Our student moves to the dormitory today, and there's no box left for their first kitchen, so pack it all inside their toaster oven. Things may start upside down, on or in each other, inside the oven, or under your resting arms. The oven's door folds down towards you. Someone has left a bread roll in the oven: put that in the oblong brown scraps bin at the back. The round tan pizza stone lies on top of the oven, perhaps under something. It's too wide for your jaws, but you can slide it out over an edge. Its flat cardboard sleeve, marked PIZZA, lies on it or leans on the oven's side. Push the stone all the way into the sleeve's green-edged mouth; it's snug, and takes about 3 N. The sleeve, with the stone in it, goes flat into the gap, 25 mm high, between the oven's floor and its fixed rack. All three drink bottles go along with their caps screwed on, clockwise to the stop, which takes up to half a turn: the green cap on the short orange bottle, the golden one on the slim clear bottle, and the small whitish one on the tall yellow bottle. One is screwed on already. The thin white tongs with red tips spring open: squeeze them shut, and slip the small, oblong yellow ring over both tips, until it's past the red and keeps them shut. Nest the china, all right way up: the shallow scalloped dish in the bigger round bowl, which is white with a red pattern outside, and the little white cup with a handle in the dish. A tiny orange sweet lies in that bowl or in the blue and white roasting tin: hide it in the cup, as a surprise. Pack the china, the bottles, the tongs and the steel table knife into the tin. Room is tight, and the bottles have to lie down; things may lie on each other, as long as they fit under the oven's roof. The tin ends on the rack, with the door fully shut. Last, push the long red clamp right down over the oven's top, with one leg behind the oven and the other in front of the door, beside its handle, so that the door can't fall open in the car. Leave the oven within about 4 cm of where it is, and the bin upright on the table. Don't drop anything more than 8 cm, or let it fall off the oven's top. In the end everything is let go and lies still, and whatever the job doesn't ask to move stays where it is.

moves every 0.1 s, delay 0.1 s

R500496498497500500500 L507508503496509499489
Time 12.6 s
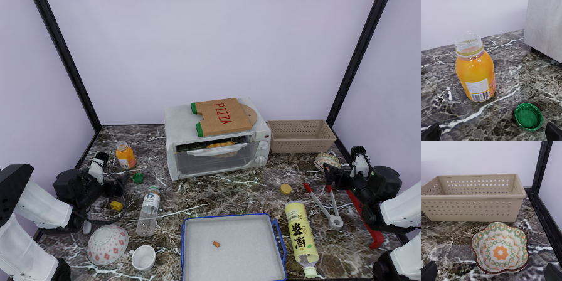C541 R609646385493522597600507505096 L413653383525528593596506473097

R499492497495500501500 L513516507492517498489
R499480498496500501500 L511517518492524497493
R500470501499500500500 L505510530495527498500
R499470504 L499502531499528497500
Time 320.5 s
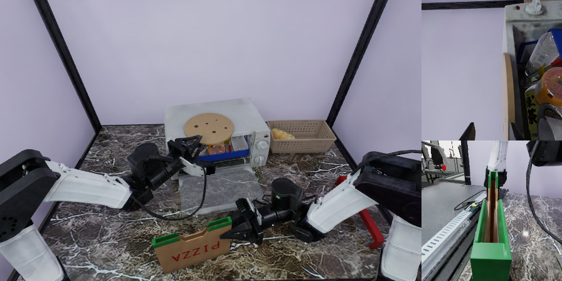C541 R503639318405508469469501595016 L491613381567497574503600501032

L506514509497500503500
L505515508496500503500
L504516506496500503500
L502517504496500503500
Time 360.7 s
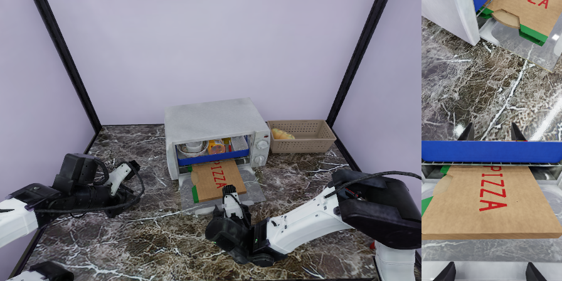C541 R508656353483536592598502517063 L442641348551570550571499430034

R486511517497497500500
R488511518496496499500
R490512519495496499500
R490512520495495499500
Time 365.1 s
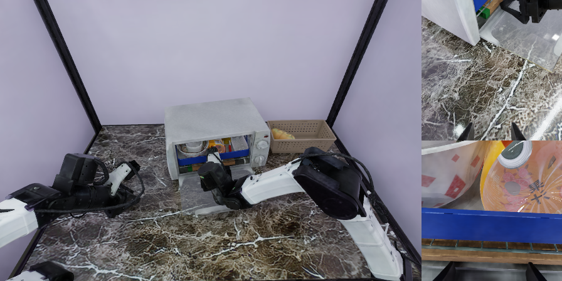C541 R498658392483541590598498520063 L441641348550570551572499430018

R507476477 L524494526508482506482
R511469463 L539487530511480503500
R513461451501501502500 L552484527516477497500
R508455443502500504500 L558484524520475492500
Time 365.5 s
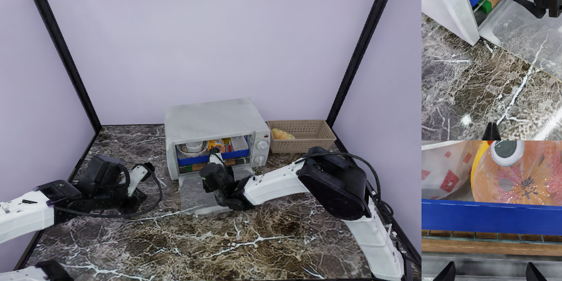C541 R501655387484541590598497519063 L452646351538574555577508436000

R507458450502500506500 L557490511523474488500
R512468459501500506500 L554494504524474485500
R526481473499500504500 L545500487522474479500
R536488482498499502500 L535507472519476475500
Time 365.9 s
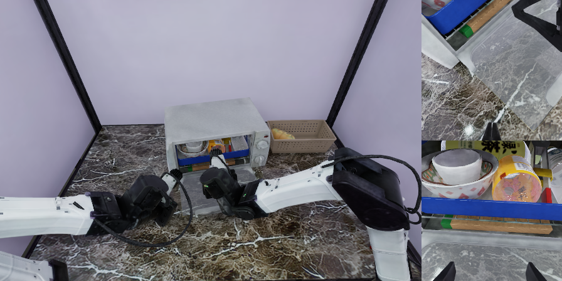C541 R502645375478540589597501523063 L472650348533562571585514449000

R551491488497498501500 L522511469515479475500
R560491493497496501500 L516510474513482476500
R571492497496495500485 L511508486511485478500
R572492498497493500485 L508509491509488481500
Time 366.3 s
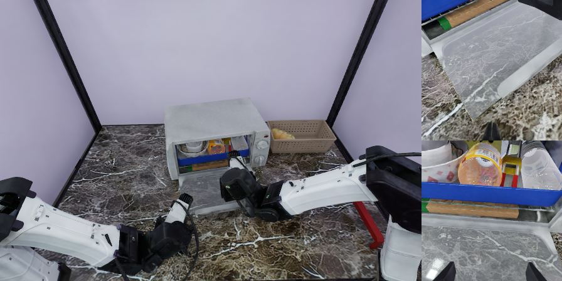C541 R521646373480545587597499523058 L480659337533549581591505459000

R568493496497491500490 L503511498507491486500
R566495495496489500500 L501512503506493490500
R564497494496488499500 L496512507505494494500
R563499493495487499500 L493512508504496498500
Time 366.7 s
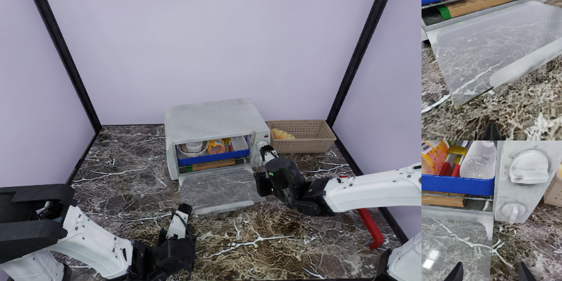C541 R546644376478550584597500526049 L482665336533543584593499463000

R563503491495486498500 L493505507503496498500
R563508489494486496500 L494500506503497499500
R561511486493486496500 L495497505503497499500
R558512484492486496500 L494498503503497500500
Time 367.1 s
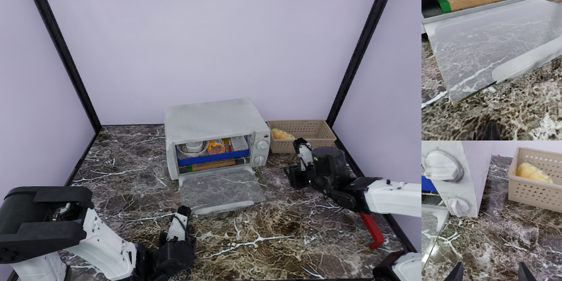C541 R571641378477552582596499528049 L482667337534541584593496464000

R555514475492486497500 L493499503503498502500
R552516467492487498500 L492500502502498502500
R545520452492488500500 L493500502502498503500
R538522442492490502500 L495499502502498502500
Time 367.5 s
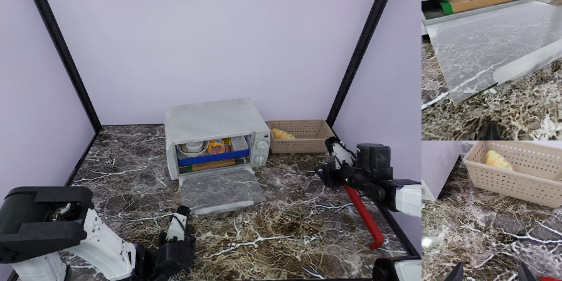C541 R596641375478556580596498528049 L481667337533541585594497465000

R527524433493492505500 L497499502
R518526429494494507500 L498500501
R507526432494494508500
R500525436495495509500
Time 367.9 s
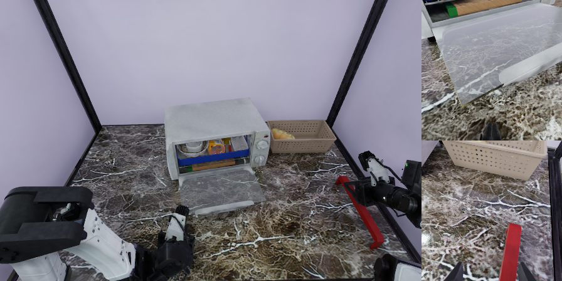C541 R612643358483557580598498522049 L480666338532540586594498466000

R495523445496494509500
R494523450496495509500
R494519459498494505500
R497514467501493501500
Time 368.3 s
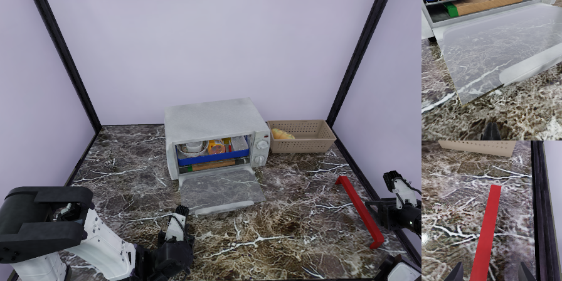C541 R621648343488560579599501514049 L480666338531540586594499466000

R490508481503491500500
R485501492504490501500
R482496501505489500500
R484494503505492502500
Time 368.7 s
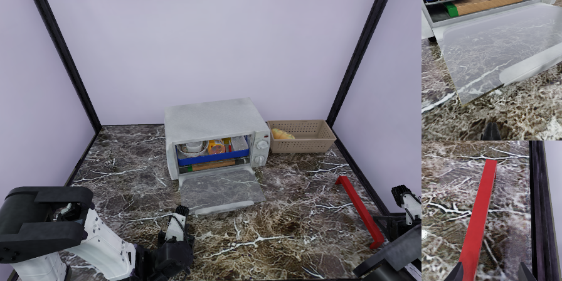C541 R622651337487561578599499517049 L480666338531540586594499466000

R486495503504494503500
R487495503504496504500
R489496503503497504500
R492497502502498503500
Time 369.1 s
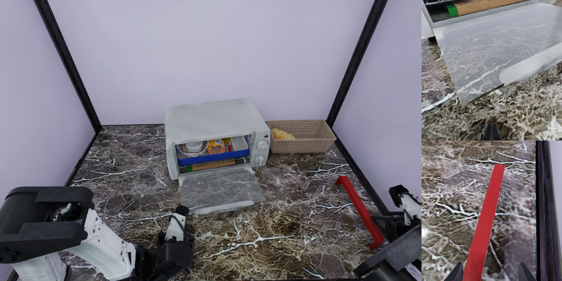C541 R620650338484559579598499521049 L480666338531540586594499466000

R495498501
hold
hold
hold
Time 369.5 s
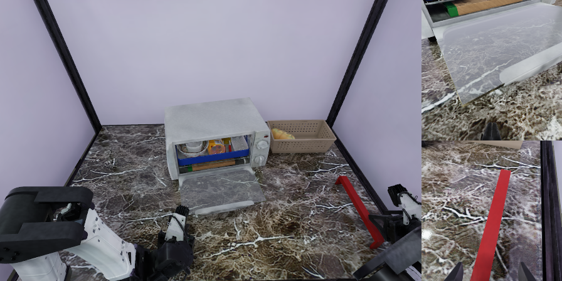C541 R618649338482558579598501522049 L480667338531540586594499466000

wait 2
R507505510501501495500 L503503506499501498500
R513508520502502490500 L505506513499501496500
R509515527502502492500 L504506520499501497500
R506523527500505496500 L503503522500501497500
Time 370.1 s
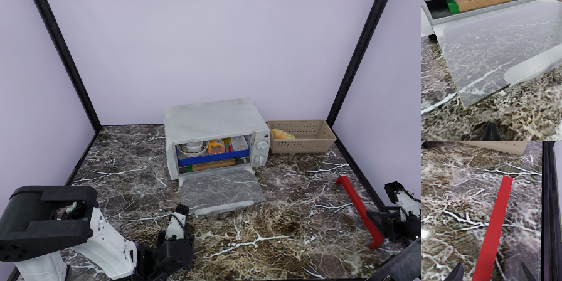C541 R617649342480556580596495527049 L479669341530541587595499468000

R506524523499508500500 L502499520
R507521521498509501500 L501500517501502500500
R508519515498509501500 L502500510
R507518511497508501500 L503500503500503500500
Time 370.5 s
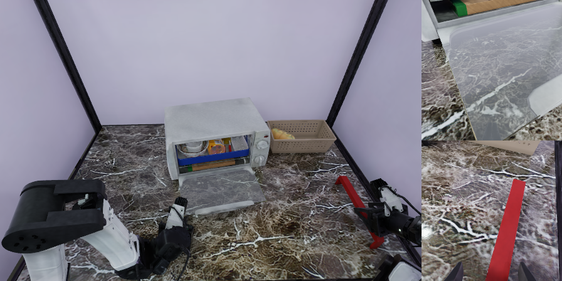C541 R613655348477557579596499528049 L478669347528540587595499470000

R509514506498508499500 L503490500501503500500
R510510504499507498500 L502480500502502499500
R510508502499506497500 L502465501504503498500
R509508500499505497500 L503451503506502495500
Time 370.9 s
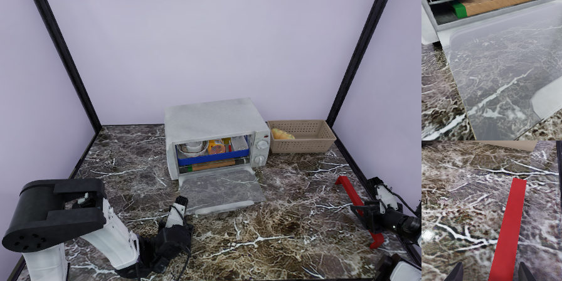C541 R614656350478557579597501526049 L477668347529540587595502468000

R507509499498504498500 L504442508508502493500
R507509499498504498500 L503442512508502493500
R506508499498504498460 L501445517509502494500
R505505499499503498460 L502447520509502495500
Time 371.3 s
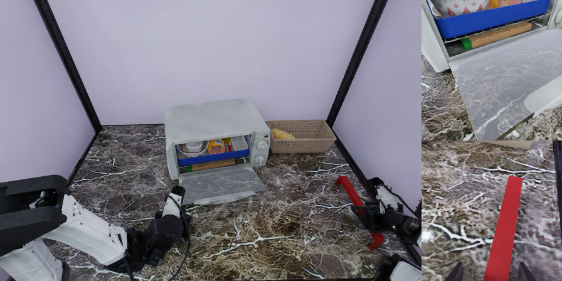C541 R615658350481558579597501523034 L477653350532533589594499467000

R503502500500501498467 L503447524509503494500
R501501499500500499480 L505446527510503493500
R500500500500500499480 L506445532511504492500
R500501499500500499480 L505445535512503492500
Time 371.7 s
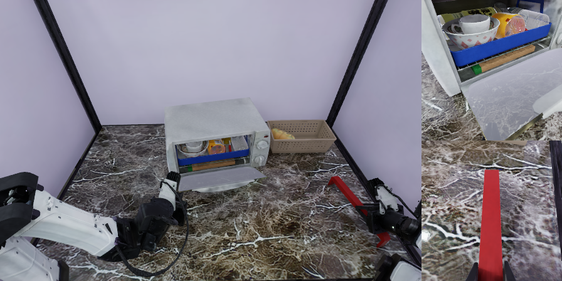C541 R615658350482558579598500522021 L475644357531528591594501467000

L507447538512504492500
L507446540512505491500
L506448541511504490500
L506454538510504491500
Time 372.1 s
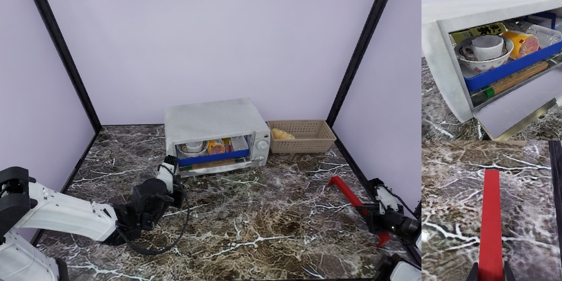C541 R616658350483558579598500521021 L472638369531523592594502467000

L507461532509504492500
L508467527508504493500
L508470522507504493500
L508471519507503493500
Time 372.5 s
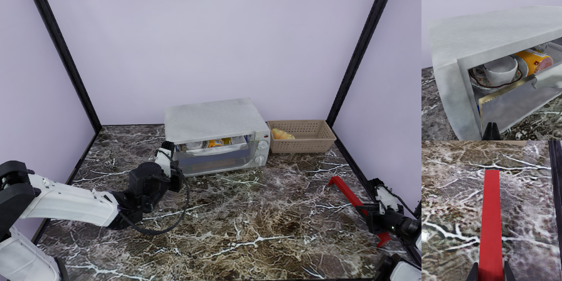C541 R616658350483558579598499521021 L471634377531521593595502468000

L508471517507503493500
L508472514507503493500
L507473513507502494500
L507473512507502494500
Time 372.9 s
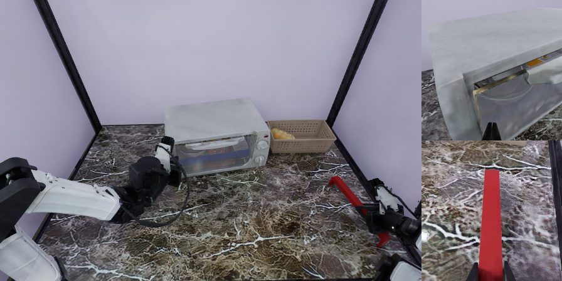C541 R616658350483558579598499521021 L470633381532521593594501467000

L506472514507501494500
L505472514507501493500
L506473512507501493500
L506475509506502494500
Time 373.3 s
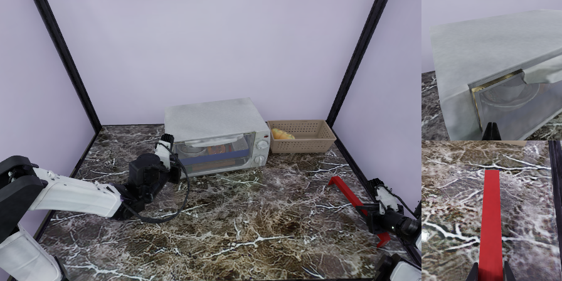C541 R616658350483558579598499522021 L470633383531520593595501468000

L508475506506502494500
L508475506506502494500
L507475506506502494500
L507475506506502494500
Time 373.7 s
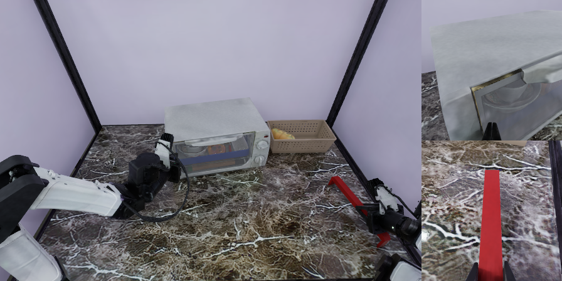C541 R616658350483558579598499522021 L470632383532520593595501467000

L506477505506501494500
L503481505505500495500
L501483504505499496500
L500485504504499496500
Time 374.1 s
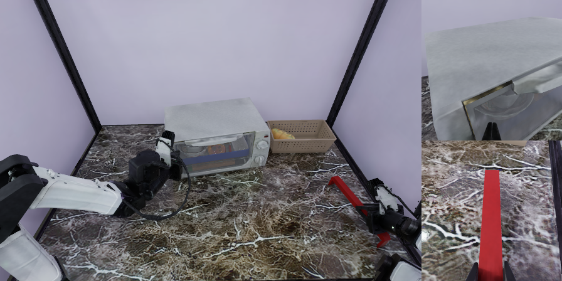C541 R616658350483558579598499522021 L472630384535517592594499465000

L499487504504499497500
L498489504503498498500
L497491503503498498500
L496492503502497498500
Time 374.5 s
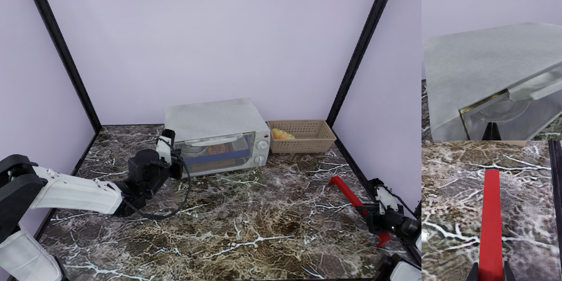C541 R616658350483558579598499522021 L473629384536516592593499464000

L496493503502497498500
L496493503502497498500
L496493503502498498500
L497493503502498498500
L497493503502498498500
L497493503502498498500
L497493503502498498500
L497493503502498498500
L497493503502498498500
L497493503502498498500
R498497497498500502490 L495492495501496499500
R495493495496500504490 L493491487501494500500
R495483495496500504490 L492487473501492501500
R497473497497500503490 L493487460500492502500
R500462501500500501490 L488494454497491503500
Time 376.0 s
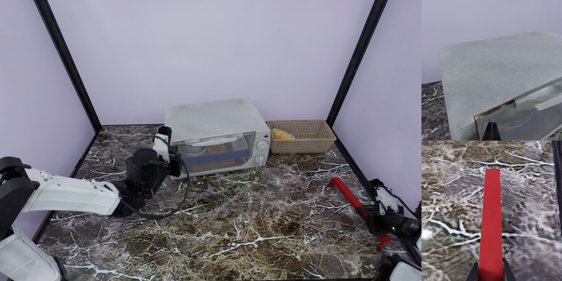C541 R614657348482562577598503521021 L470619382527507596596497473000

R504451507503499498490 L482509452493491505500
R504446513506499496490 L466527470490487508500
R503446517507499494490 L458536486488485510500
R492445522507497495490 L462540497488487510500
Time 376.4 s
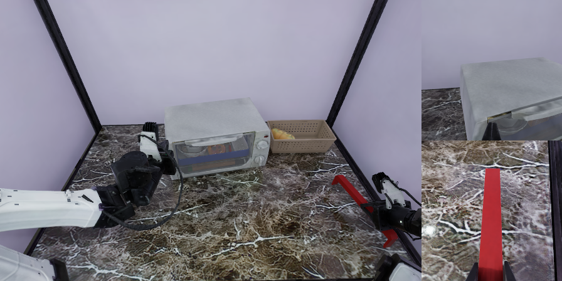C541 R615649348484565575598501520021 L464609373515502599598491486000

R484442527507496497490 L468542499488490510500
R477432535508495498490 L480541496488495510500
R474424540510496498490 L491541492489500510500
R469423545510498499490 L499540490489504510500
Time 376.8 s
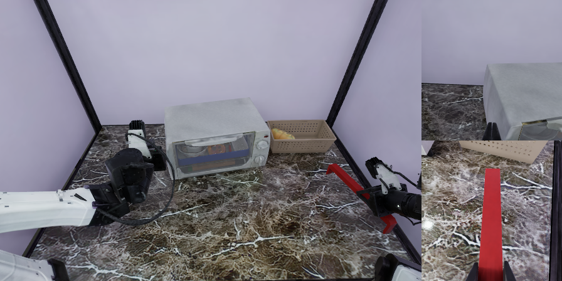C541 R607636354479565573595497530021 L455609375502503600599490499000

R466424547510499501490 L502539490489505510500
R463427549511501502490 L503539490489505510500
R462429551512502503490 L503538491490505510500
R459433553512503504490 L503535491491505510500
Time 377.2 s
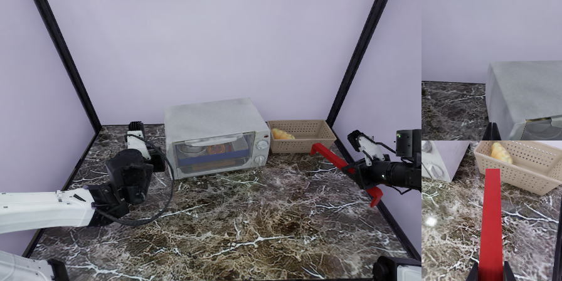C541 R593623364475566571593495537021 L454612374501506600600492499000

R455433556513504505490 L504526493493505508500
R452434557514504506490 L505515496495504505500
R448436558515503507490 L505507498497503503500
R446437557515503508490 L504502498
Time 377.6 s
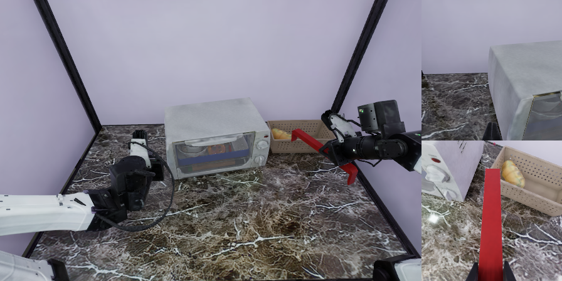C541 R578616376475569568592495540021 L454619373503513599600498497000

R443439558515502509490 L503499499
R440442558514502509490 L502497499
R439444557514502509490 L500497500
R439445557515504510490 L500496501
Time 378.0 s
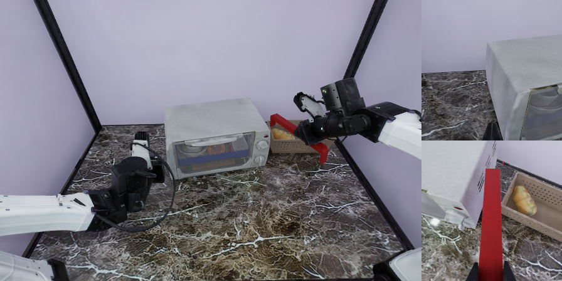C541 R561610391474568569591494541021 L455620373504514599600500496000

R440447555516506510490 L500497501
R433450553518508512490 L500497501
R426451550520508514490 L500497501
R421455543521508517490 L500497501
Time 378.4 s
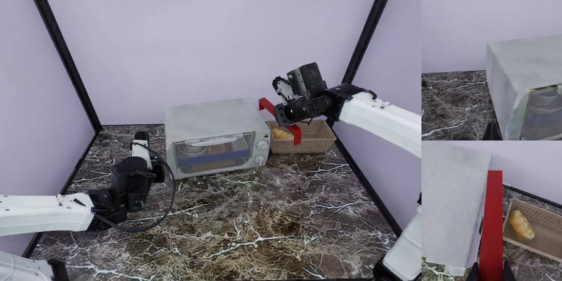C541 R551606408488563576595486526021 L455620373504514599600499496000

R417458537522507521490 L500497501
R423466525519502522490 L500497501
R428472517517498522490 L500497501
R436469508514492522490 L500497501
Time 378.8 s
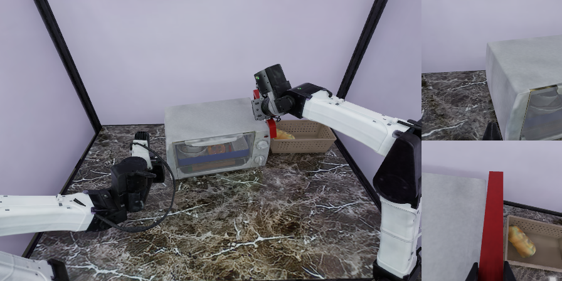C541 R542608417503556583598483508021 L455620373504514599600499496000

R440467503513488521490 L501497501
R443464501511486520490 L500497501
R444464500511485520490 L500498501
R444464500511485520490 L500498501
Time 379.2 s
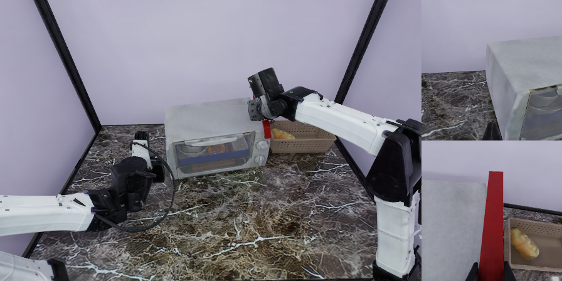C541 R542608418505554584599484505021 L455619373505513599600499496000

R444464500511485519490
R445464501511484519490
R449466501510485518490
R488475508508496510490
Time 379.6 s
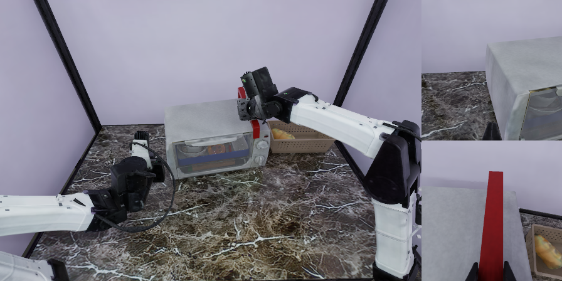C541 R520603412480550584597498524021 L455619373505513599600499496000

R523486520505507504490
R535493522504511500490
R528496514502509498490
R514498504501506498490
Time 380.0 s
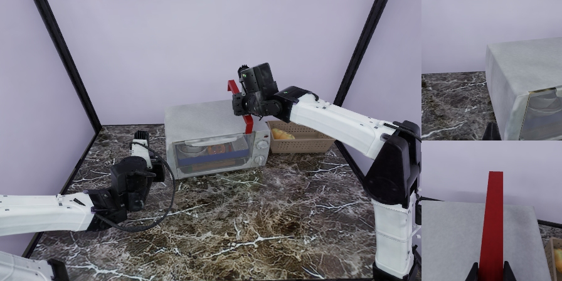C541 R526600418481546587598502520021 L455619373505513599600499496000

R504500498500503498490
R500500496
R498500495
R497501495
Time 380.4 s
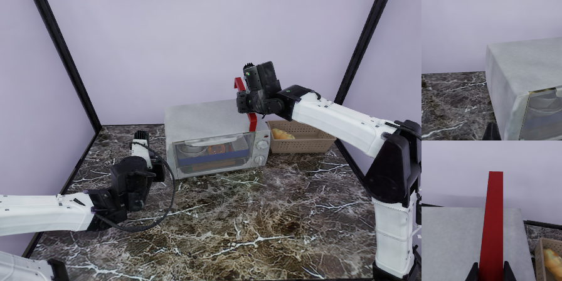C541 R527599419484545588599500517021 L455619373505513599600499496000

R497501496
R499501497
R501501498
R502501499
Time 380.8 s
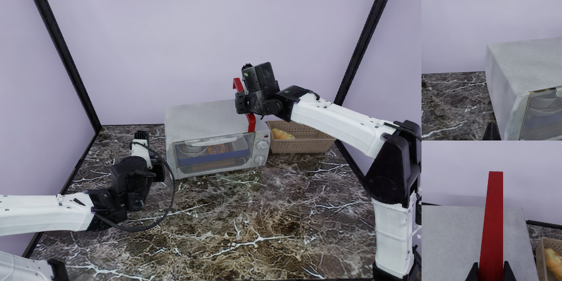C541 R526600418484545588598500518021 L455619373505513599600499496000

hold
hold
R501498500
R501498500
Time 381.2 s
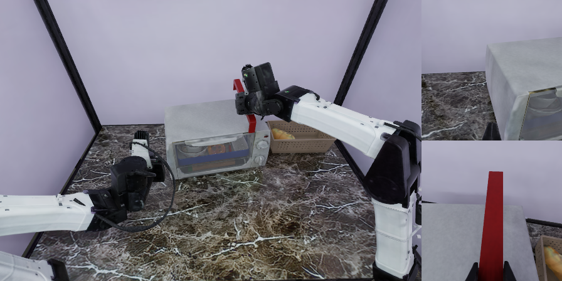C541 R526600417484546587598500518021 L455619373505513599600499496000

R501498500
R500498500
R500498500
R498501502503498502490
R496504504505497503490
R496513503504496503490
R497522502503495501490
R499520505502495500490
